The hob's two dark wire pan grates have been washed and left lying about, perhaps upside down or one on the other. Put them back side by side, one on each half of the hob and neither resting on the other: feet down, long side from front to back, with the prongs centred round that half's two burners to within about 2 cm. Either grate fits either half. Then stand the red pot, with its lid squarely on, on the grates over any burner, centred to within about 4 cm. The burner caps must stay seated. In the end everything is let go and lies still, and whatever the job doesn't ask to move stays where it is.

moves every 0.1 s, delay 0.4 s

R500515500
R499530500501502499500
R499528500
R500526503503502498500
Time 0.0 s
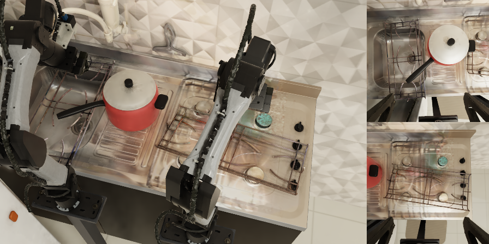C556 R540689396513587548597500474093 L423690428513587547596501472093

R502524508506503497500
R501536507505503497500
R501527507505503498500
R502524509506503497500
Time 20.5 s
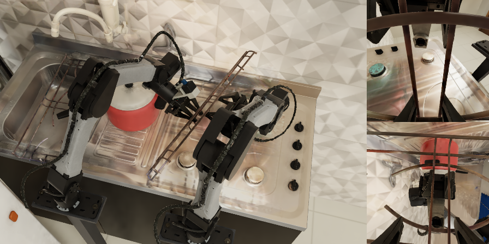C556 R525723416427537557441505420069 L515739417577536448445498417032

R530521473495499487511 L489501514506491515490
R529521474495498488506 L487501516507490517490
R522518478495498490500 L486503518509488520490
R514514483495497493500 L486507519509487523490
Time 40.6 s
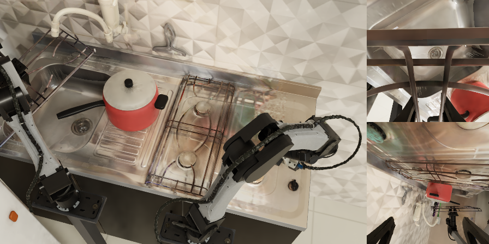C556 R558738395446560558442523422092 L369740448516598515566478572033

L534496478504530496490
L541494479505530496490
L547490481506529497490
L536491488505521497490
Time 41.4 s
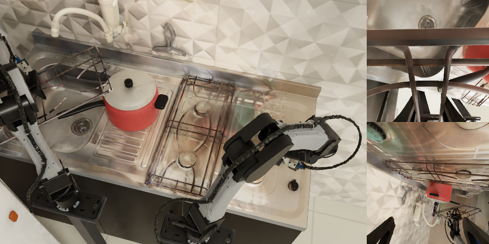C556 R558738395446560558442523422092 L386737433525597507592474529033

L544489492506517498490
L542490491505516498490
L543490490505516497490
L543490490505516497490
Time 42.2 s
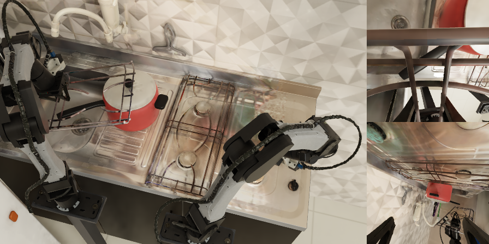C556 R558738395446560558442523422092 L409729427525596509596476490033

L541490491504516496490
L542489491505516495490
L539490492505515496490
L540487492506516494490
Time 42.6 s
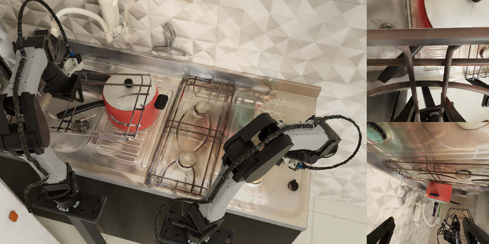C556 R558738395446560558442523422092 L422725424526596510593477471033

L541485493507516493490
L537486496507514493490
L540482497509515491490
L542478499510515490490
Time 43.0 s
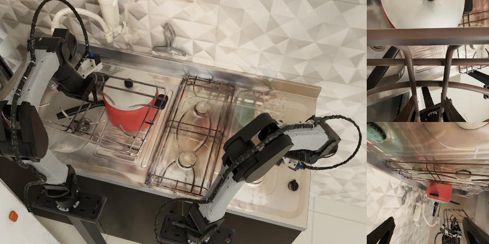C556 R558738395446560558442523422092 L433721419529595510586479453033

L538478502510513490490
L542474505512515488490
L544472506514515486490
L540474508513513487490
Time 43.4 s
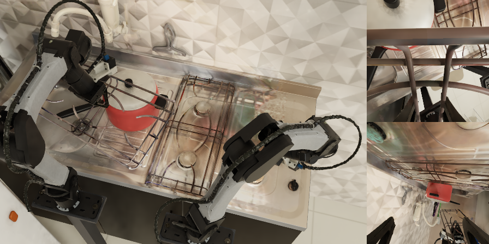C556 R558738395446560558442523422092 L443718414533594508576479439033

L545471509514515485490
L548468511515516483490
L543472513514513484490
L547471515515515483490
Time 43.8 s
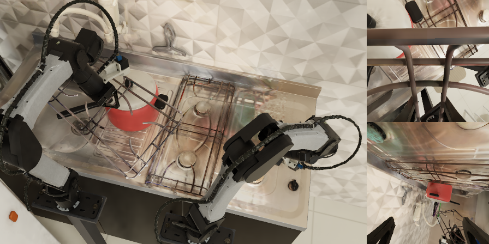C556 R558738395446560558442523422092 L453713411539592508565479427033

L550469516515515482490
L546471517514514483490
L553470520515515481490
L556472522514516480490
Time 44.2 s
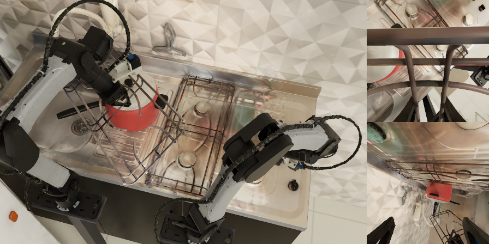C556 R558738395446560558442523422092 L462709410547588509552481417033

L552475521513514481490
L556473522514516479490
L559470522515517477490
L555471521515516479490
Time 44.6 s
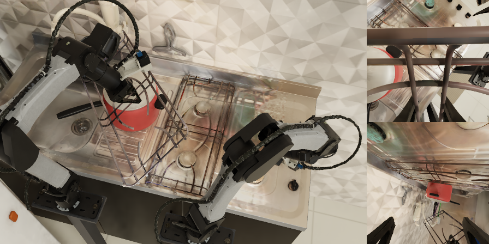C556 R558738395446560558442523422092 L471704410556582510540484410033

L560471521515517476490
L563471520515519475490
L556472519513517476490
R492499505499499502500 L560475518513519474490
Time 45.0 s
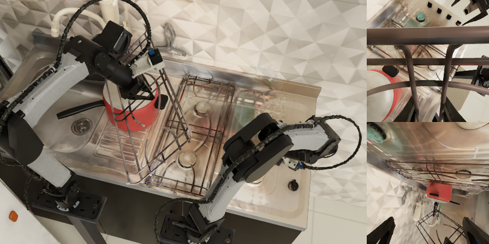C556 R558738395446560558442523422092 L481702412564577507527486405033

R484498509499497504500 L561476517514520472490
R485498508499497504500 L554475515513517475490
R475497514499495506500 L552481513512519475490
R467495517498495508500 L550485511511520474490
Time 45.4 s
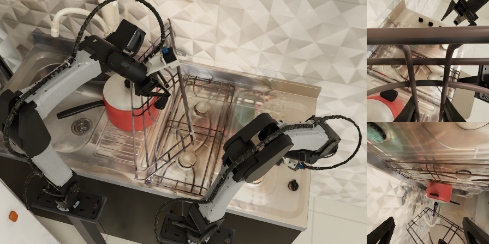C556 R558738395446560558442523422092 L493702414572569501513488402033

R469496515498495508500 L543483510510517476490
R467494517498495508500 L541491508509518476490
R466492518498495508500 L537497505508519477490
R470493516498496507500 L533497503507518478490
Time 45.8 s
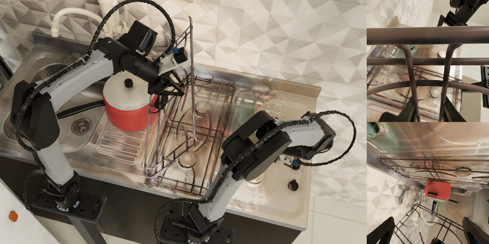C556 R554738398442559555445521419092 L503704416579561494500491400033

R466493518498495508500 L527509503505517480490
R465492518498495509500 L522515502503517480490
R470493516499496507500 L518510501504515481490
R467493518499495508500 L514512502503514481490
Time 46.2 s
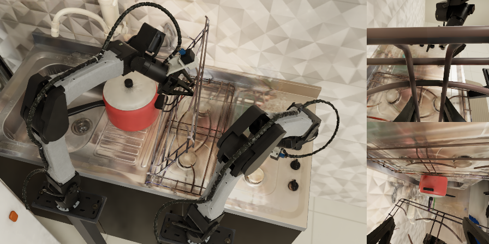C556 R543737403433556549449514415092 L511707418584552486488494401033

R467494518499496508500 L509511503503513481490
R471495516499496508500 L507505504504511481490
R472496516499496508500 L506504504504510482490
R476497515498497507500 L505501503503509483490
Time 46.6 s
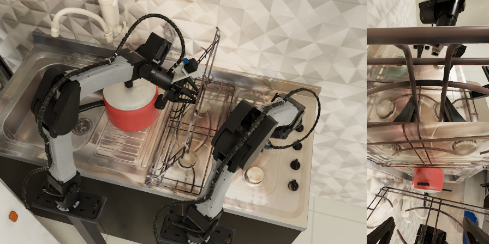C556 R533736408426552543455509411092 L514716418585547477478492403033

R478498515498497507500 L505499502503509483490
R481498514499497506500 L505498501503509484490
R487498512500499505500 L505497501503508485490
R490498511500499504500 L506495500503508486490
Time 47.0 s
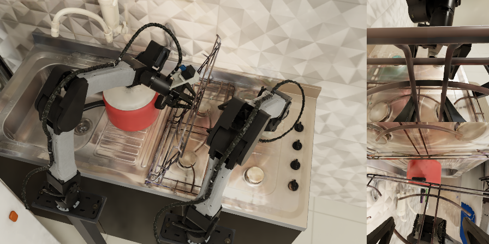C556 R524734412421548538459505409092 L513723418586543473474492404033

R491498510500499503500 L506494500502508486490
R491498510500498503500 L505494500502508486490
R491498510500498503500 L504495500502507487490
R491498510500499503500 L504496500502507487490
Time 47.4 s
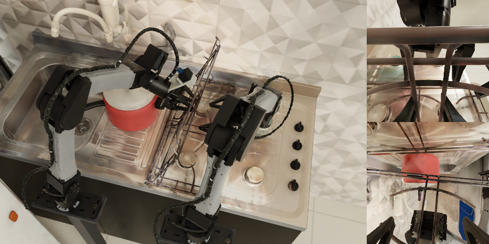C556 R518734415417545535462502408092 L512726419587540472472492404033

R490499509500499503500 L504496499502507487490
R493499508 L505494499502507487490
R495500506 L506493499502507488490
R498500505 L506491500502507488490
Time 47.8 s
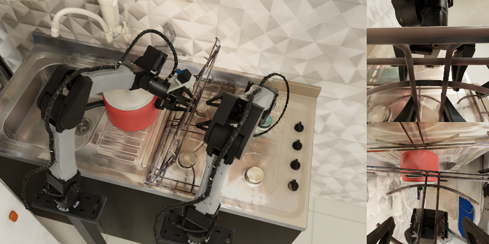C556 R515733417416543533464500407092 L512728419587539471471493404033

R498500505 L506491500502507488490
R498500504 L506490500502507488490
R498500504 L506490500501507488490
R498500504 L506489500502506489490
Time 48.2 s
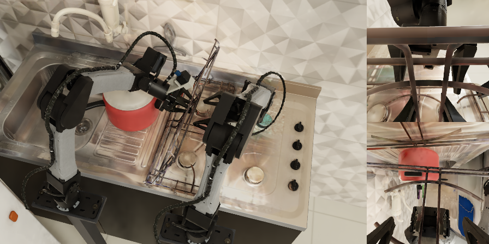C556 R514733418415542532464500407092 L511729419587539471471493404033

R499500503 L505488499502505490490
R500499502 L505486499503504491490
L504488499502503493490
L502493499501502496490
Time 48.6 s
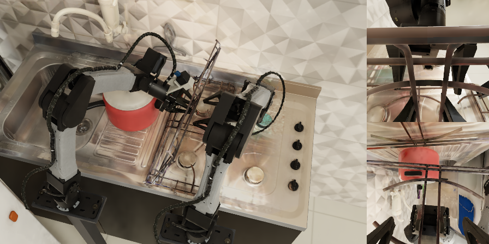C556 R513733418415542532464499407092 L512730419588536469469493405033

L500497499
hold
hold
hold
